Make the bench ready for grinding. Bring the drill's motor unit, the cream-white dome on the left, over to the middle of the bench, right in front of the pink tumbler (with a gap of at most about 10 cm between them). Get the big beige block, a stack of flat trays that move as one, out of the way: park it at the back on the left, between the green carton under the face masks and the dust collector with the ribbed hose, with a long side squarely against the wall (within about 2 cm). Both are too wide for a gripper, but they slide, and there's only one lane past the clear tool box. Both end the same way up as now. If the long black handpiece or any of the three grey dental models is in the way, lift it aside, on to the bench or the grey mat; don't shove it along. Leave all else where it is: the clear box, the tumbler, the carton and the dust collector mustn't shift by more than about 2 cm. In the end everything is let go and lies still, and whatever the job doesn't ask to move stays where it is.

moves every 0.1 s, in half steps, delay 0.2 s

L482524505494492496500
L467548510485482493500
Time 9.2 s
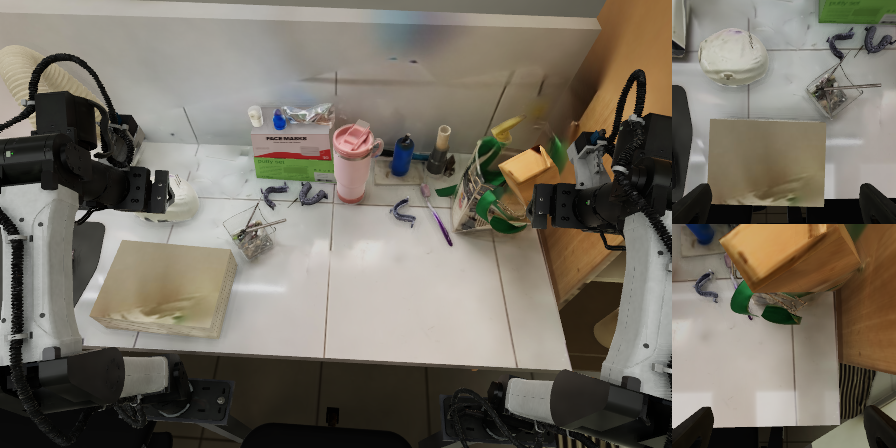C557 R595642346501589546600502493094 L422644355505589546600498493094

L469546512487484493500
L463552519487480491500
L460554523489478491500
L456560523487474489500
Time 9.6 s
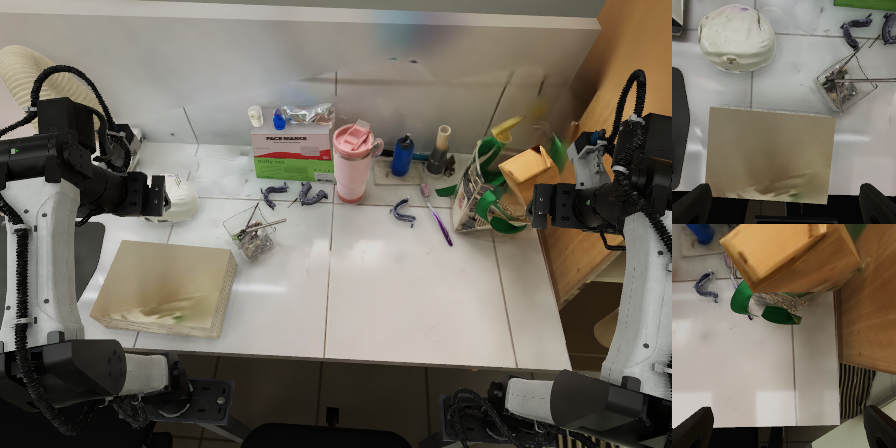C557 R595642346501589546600502493094 L418650355503592539600496500094

L454566525485472489500
L454568527485470489500
L454564525485470489500
L450566524485468491500
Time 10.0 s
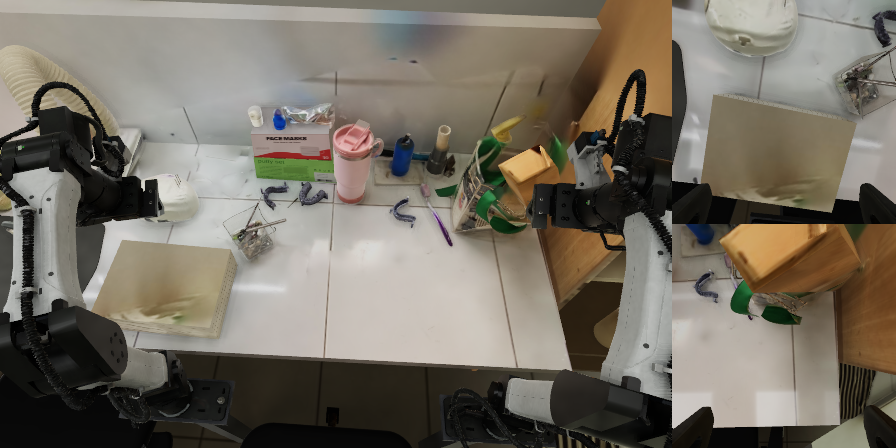C557 R595642346501589546600502493094 L410662358503596529599493514094

L447568522483466493500
L449568520484468495500
L447572520482466497500
L443574518482466497500
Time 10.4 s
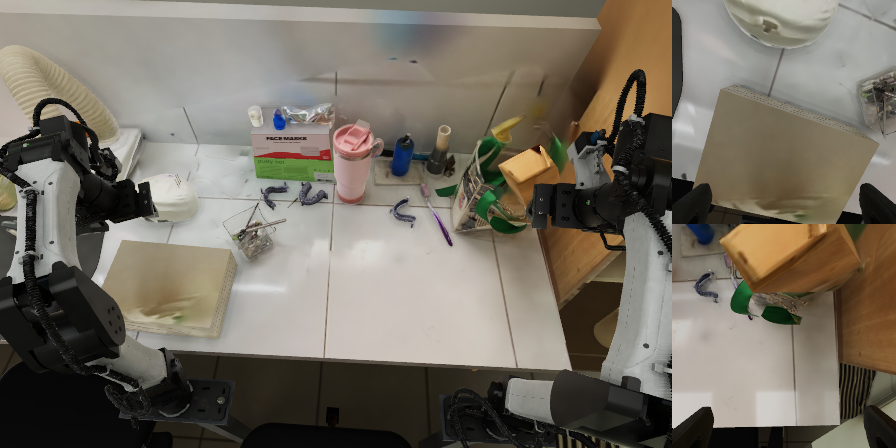C557 R595642346501589546600502493094 L403672362504598520595490530094

L443572514482466499500
L445570512480466501500
L451564510482468501500
L455554509484472503500
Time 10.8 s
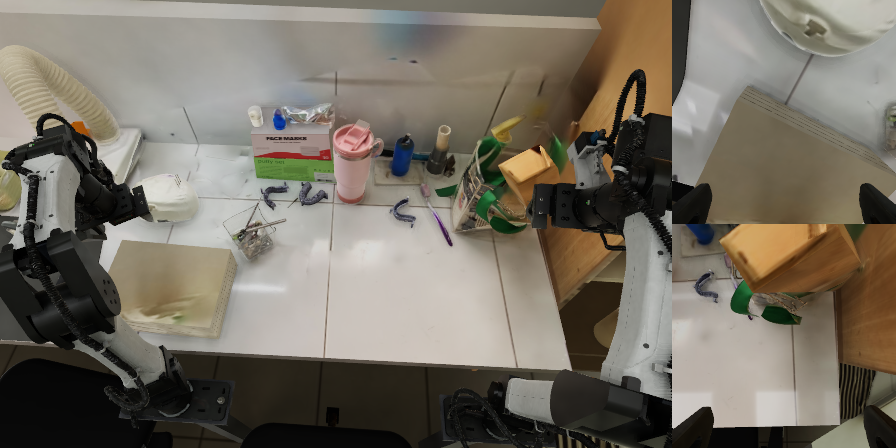C557 R595642346501589546600502493094 L396682365504599512590491542094

L458542507488474503500
L464528507490480505500
L469520508492482505500
L472514508494484504500
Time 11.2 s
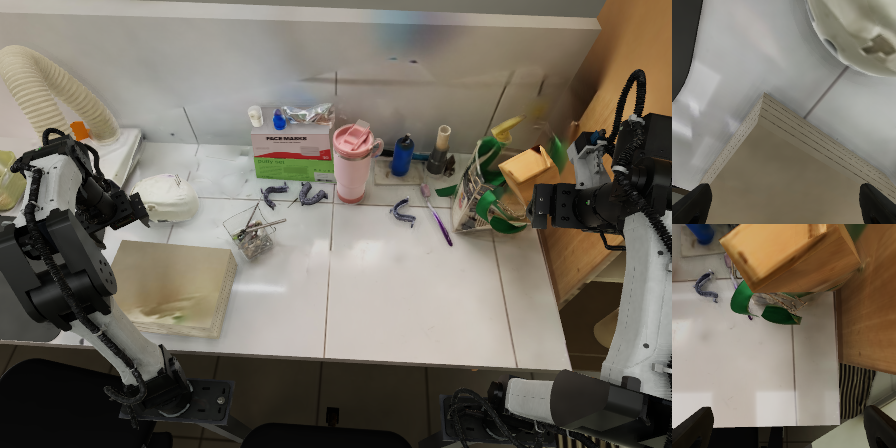C557 R595642346501589546600502493094 L391692366504600503585495553094

L473510510494486504500
L472506508496488504500
L474506508496488504500
L474508506494488504500
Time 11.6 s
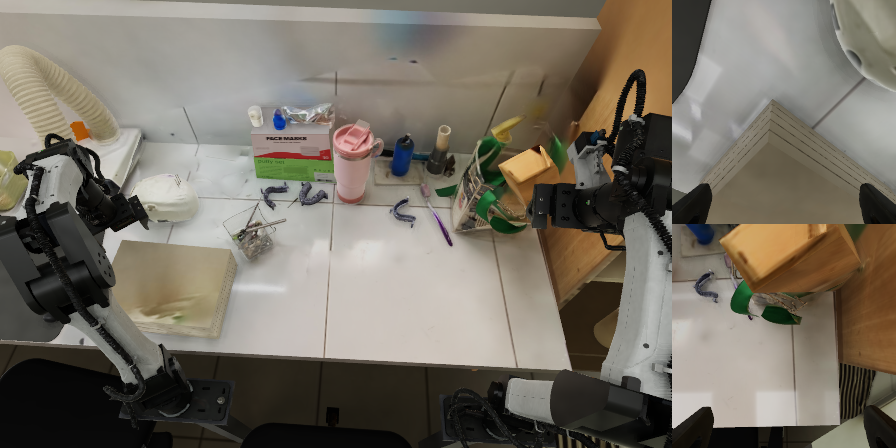C557 R595642346501589546600502493094 L389696367503600500582497558094

L476508508494488504500
L478504508496490504500
L482500503496492504500
L484494503498494504500
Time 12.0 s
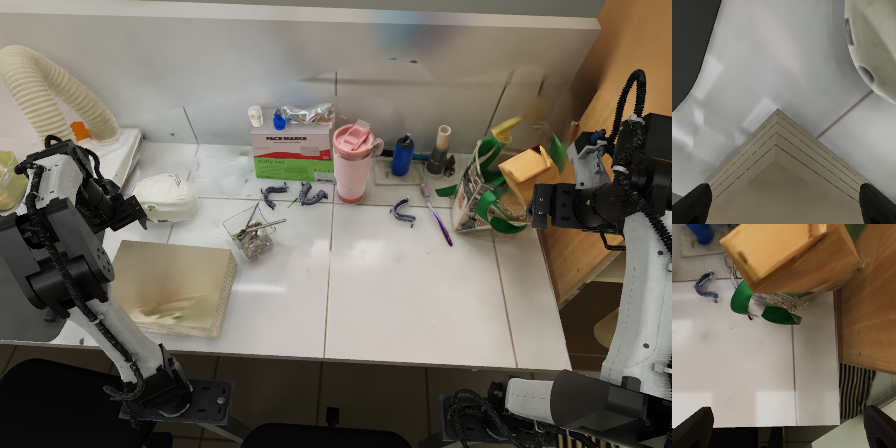C557 R595642346501589546600502493094 L387698368503600499580498560094

L486494503498494504500
L486494503498494504500
L486494503498494504500
L488496501
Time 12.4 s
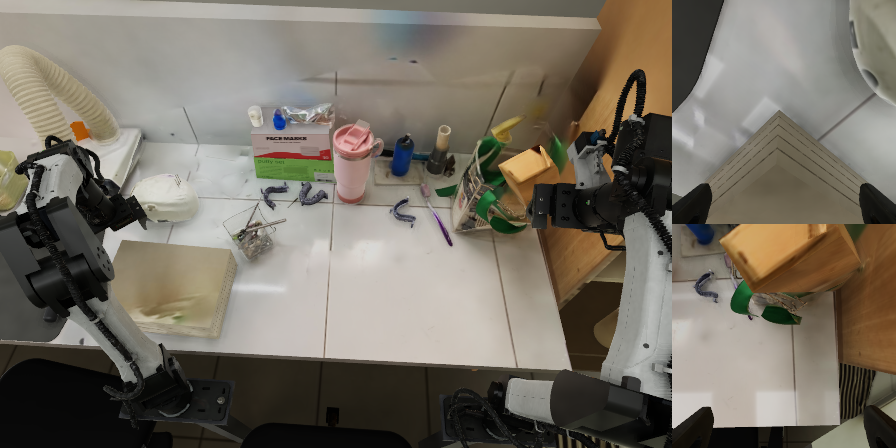C557 R595642346501589546600502493094 L387698368502600499579499561094

L494500496
L500502494
L502500494
L504500494
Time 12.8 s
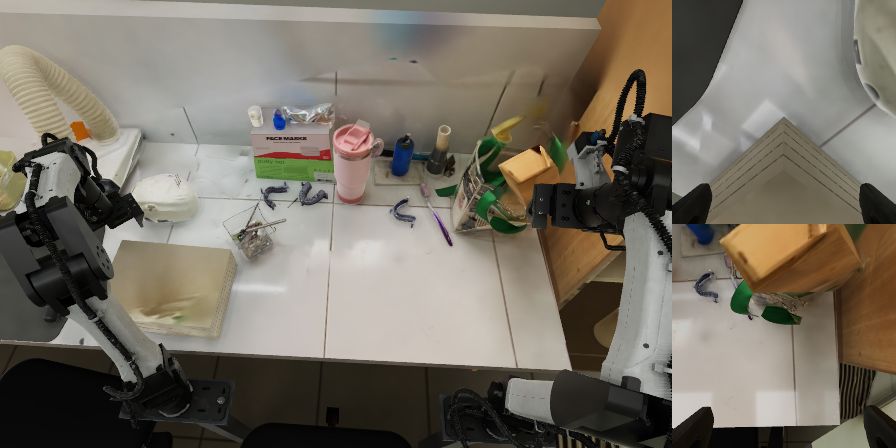C557 R595642346501589546600502493094 L385697369500600499578500563094

L504500496
L504500496
L504500496
L504500496
L502500496
hold
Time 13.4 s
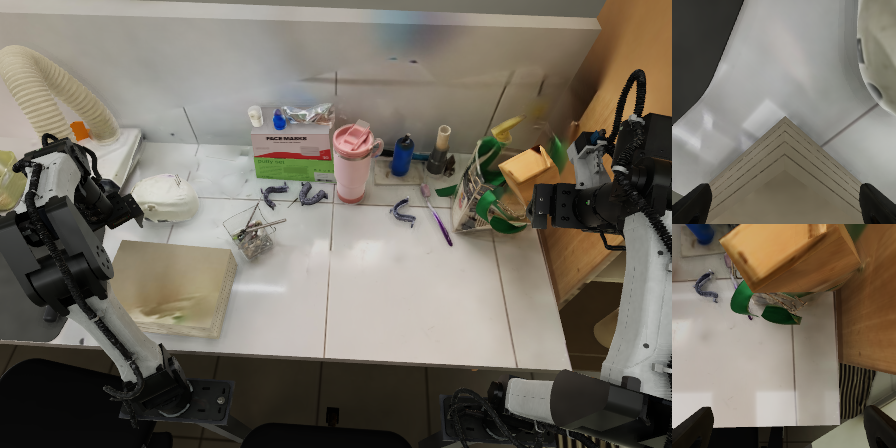C557 R595642346501589546600502493094 L385698368500600498578501563094

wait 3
L502530500
L502560500
L502564500
L508570493
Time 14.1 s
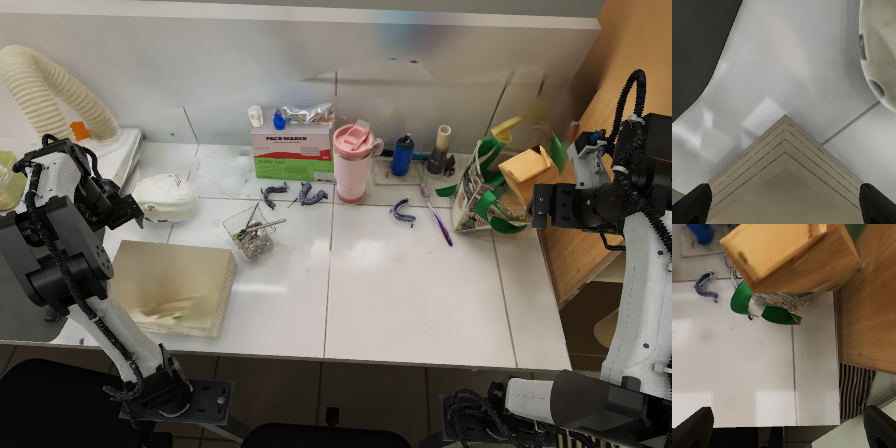C557 R595642346501589546600502493094 L385698368501600498578501563094

L510562493
L527544480506496504500
L540522473508494503500
L556500468512488505500
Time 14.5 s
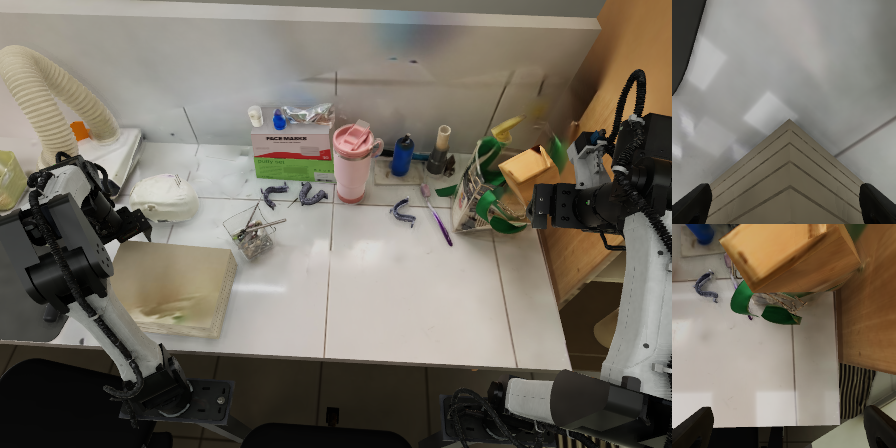C557 R595642346501589546600502493094 L387709364503600493577502563094

L573488457510484505500
L566490465506486502500
L570494469506482500500
L574496469506480500500
